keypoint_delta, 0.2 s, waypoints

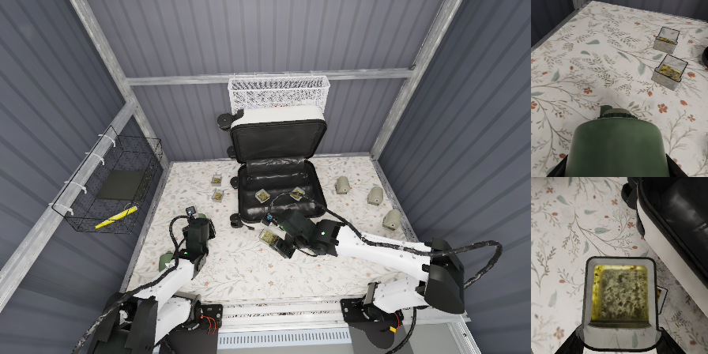R 26 726 324, -50 80 32, 51 -2 86, 54. L -277 781 422, -29 50 82, 93 -3 35, 63. Camera 873, -1 76 65, 100 2 0

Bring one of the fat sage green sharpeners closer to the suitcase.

R473532490494490513481492495 L505512469483505493504502496
